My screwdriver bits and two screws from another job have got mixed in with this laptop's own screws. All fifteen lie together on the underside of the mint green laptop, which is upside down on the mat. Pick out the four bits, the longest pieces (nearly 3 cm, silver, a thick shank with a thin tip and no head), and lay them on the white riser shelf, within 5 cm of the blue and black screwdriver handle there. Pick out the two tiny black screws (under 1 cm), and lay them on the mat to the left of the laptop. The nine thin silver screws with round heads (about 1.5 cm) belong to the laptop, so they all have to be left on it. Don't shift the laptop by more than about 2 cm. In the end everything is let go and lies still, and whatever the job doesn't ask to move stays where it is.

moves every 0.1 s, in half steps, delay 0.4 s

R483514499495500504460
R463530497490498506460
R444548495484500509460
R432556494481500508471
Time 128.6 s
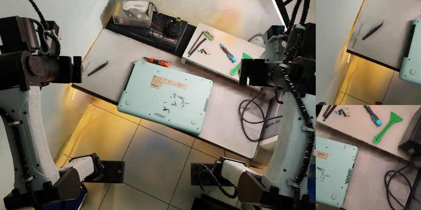C573 R568647323500588547600501499094 L432648321500588547600500501094

R438552495484504509480
R441550498482508507495
R441552498483510504500
R436556499480508504500
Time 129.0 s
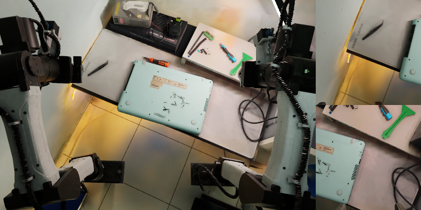C573 R562652323495591541600504503039 L432648321500588547600500501094

R459542501486510502500
R460542502484510500500
R454546502485510497500
R438558498480506498500
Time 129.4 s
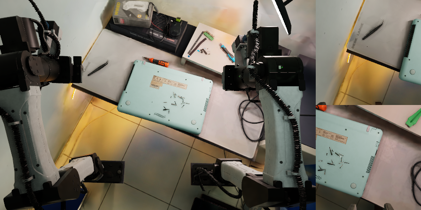C573 R551660321491595531600508504026 L432648321500588547600500501094

R457546499485508497500
R460544499486510496500
R455546499485510494500
R440558493479506491500
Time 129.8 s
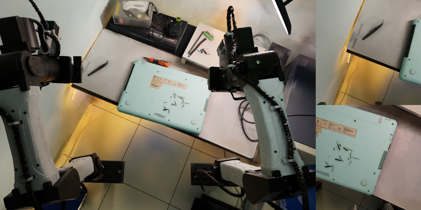C573 R542667321490597523599510503026 L432648321500588547600500501094

R456548495484506493500
R464546494485508492500
R469538495487510490500
R464540494485506489500
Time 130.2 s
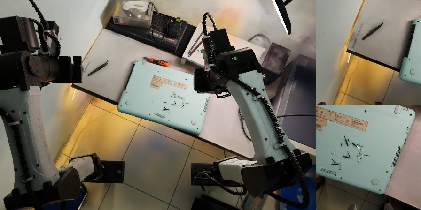C573 R533674320491598515600509502026 L432648321500588547600500501094

R466538494488506489500
R477526498492506491500
R483516499495506491500
R486514499495506491500
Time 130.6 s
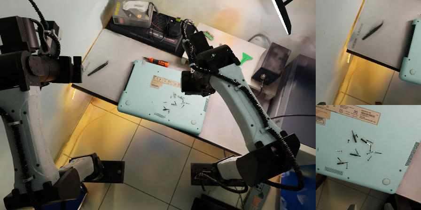C573 R526681320493600507600507501026 L432648321500588547600500501094

R487514500495504491500
R487510500496504493500
R488506502498504494500
R487504503499502493500
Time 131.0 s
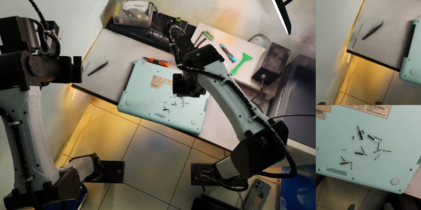C573 R521686319496600501600504500026 L432648321500588547600500501094

R488502505499502493500
R493500504500502494500
R498498504
R500496503
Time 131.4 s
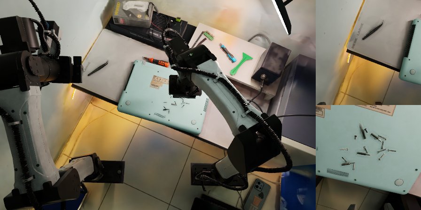C573 R519688318498600499600502500026 L432648321500588547600500501094

R501494502
R501496502
R501496502
hold
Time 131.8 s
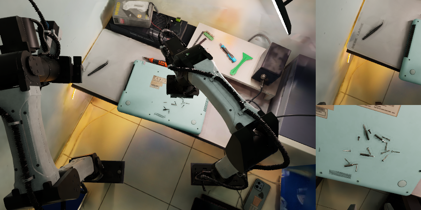C573 R517689319498600499600502500026 L432648321500588547600500501094

R505500496
R505500493
R504500492
R504500492
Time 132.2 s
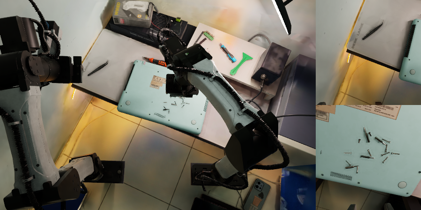C573 R517688320499600500600501499026 L432648321500588547600500501094

R502500493
R503500495
hold
hold
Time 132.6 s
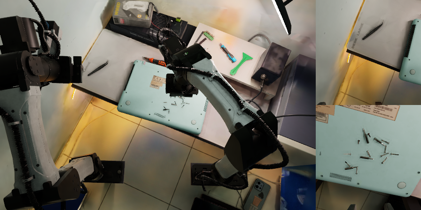C573 R517688320500600500600500499026 L432648321500588547600500501094

hold
hold
R498504501500490500484
R498508501500478500484
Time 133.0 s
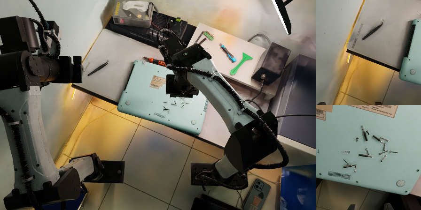C573 R518688319500600499600500499026 L432648321500588547600500501094

R496512501500464500491
R496516501500452500500
R494522502500444500500
R493528504500442500500
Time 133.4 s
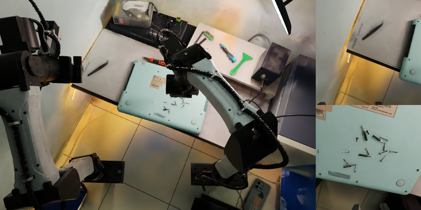C573 R518688319500600499600500499015 L432648321500588547600500501094

R491534502500440500500
R490538506500438500500
R488540508501438502500
R486540509503438503500
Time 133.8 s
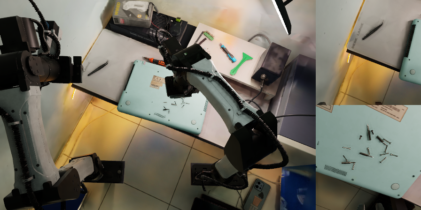C573 R517689319501600499598500518011 L432648321500588547600500501094

R486542509503438503500
R485542510503438503500
R485542510503438503500
R485542510503438503500
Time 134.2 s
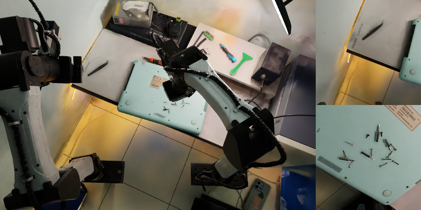C573 R517692318502600498590500543011 L432648321500588547600500501094

R486540509503438503500
R488538510504438505500
R489530509504452505500
R490528506503452503500
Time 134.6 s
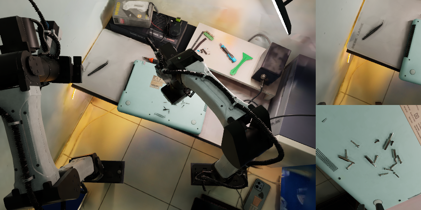C573 R515696319502600497576500565011 L432648321500588547600500501094

R488528508503450503500
R490532506503444503500
R491534505501442502500
R491530505501444502500
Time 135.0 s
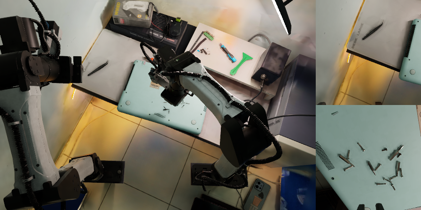C573 R514699319502600498558501581011 L432648321500588547600500501094

R491528505503448503500
R493524504503462503500
R494522502501474504500
R494518502501484504500
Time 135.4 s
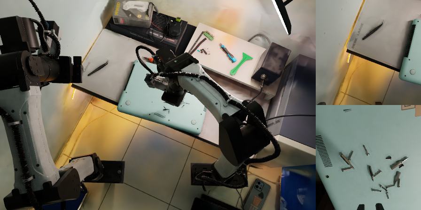C573 R514702319502600499538501592011 L432648321500588547600500501094

R494516502500488503500
R496516501500492503500
R496516501500492503500
R496514498500494503500
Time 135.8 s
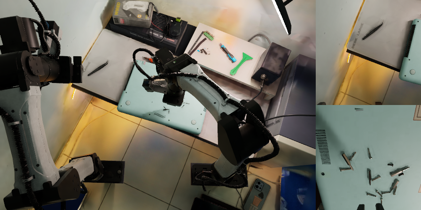C573 R513703320502600499524500597011 L432648321500588547600500501094

R497510500
R496504501
hold
hold
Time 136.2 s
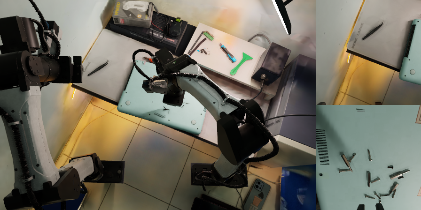C573 R513704320502600499520500598011 L432648321500588547600500501094

hold
hold
R499516496
R501532492500498500500
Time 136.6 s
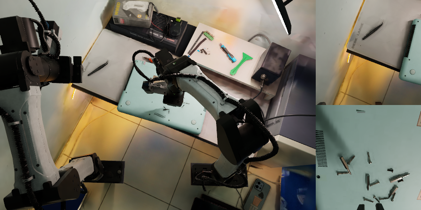C573 R513705320501600500519500598011 L432648321500588547600500501094

R501544492
R498542494
R494534502503496503500
R494526505
R494520505
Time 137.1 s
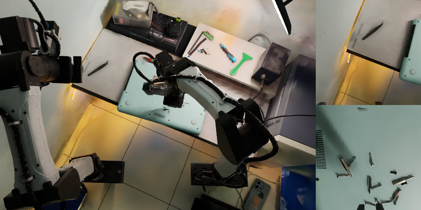C573 R513708319502600499519500598011 L432648321500588547600500501094

R494518505
R495518504
R497518503
R497520500
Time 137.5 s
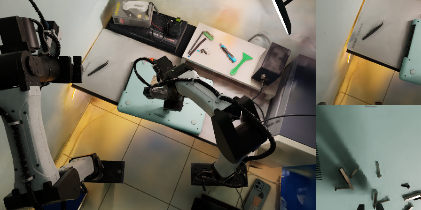C573 R514714318502600499517501599011 L432648321500588547600500501094

R497514500
R499508498
R500508497
R500508497
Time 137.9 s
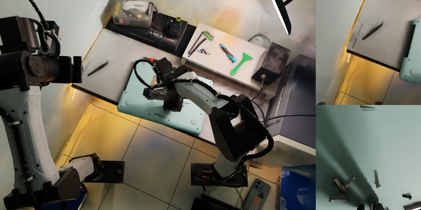C573 R513716318501600500517500599011 L432648321500588547600500501094

R500508497
R500508497
R500508497
R500508497
R500508497
R500508497
R500508497
R500508497
R500508497
R500508497
R500504497
R500500497
R500500497497500500489
R499500498500500500489
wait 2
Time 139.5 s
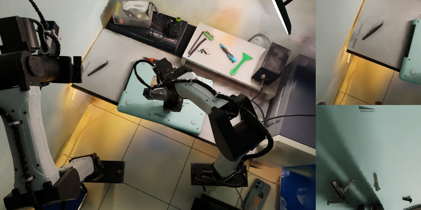C573 R513717319501600500517500599011 L432648321500588547600500501094

hold
R500482500
R500464500
R500434500
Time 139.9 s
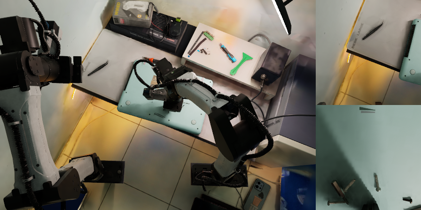C573 R513717318501600500517500599003 L432648321500588547600500501094

R500406500
R498414501
R503434495
R508456488
R508466488
R505466493
R502466496
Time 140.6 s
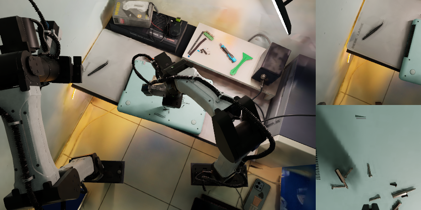C573 R512710320501600501517499599003 L432648321500588547600500501094

R500470500
R498478501
R500490500
hold
